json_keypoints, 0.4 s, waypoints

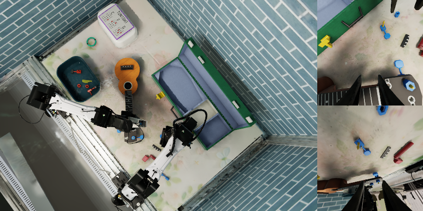R 315 -207 111, -29 23 -93, -79 -60 10, 37. L 264 -63 88, 45 -36 -82, -71 -70 -9, 36. Camera 307 -181 1269, 8 10 -99, 77 -64 0
{"right": {"points": [349.8, -234.9, 222.2, 337.8, -189.8, 108.0, 292.6, -224.0, 113.5]}, "left": {"points": [209.3, -20.2, 185.6, 244.2, -82.6, 85.3, 283.5, -43.6, 90.1]}}

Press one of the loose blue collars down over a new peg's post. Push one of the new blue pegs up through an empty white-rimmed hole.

{"right": {"points": [368.2, -357.2, 158.3, 381.7, -301.8, 48.9, 326.9, -319.0, 48.5]}, "left": {"points": [221.4, -157.6, 127.4, 290.5, -218.3, 45.3, 313.5, -166.6, 46.0]}}
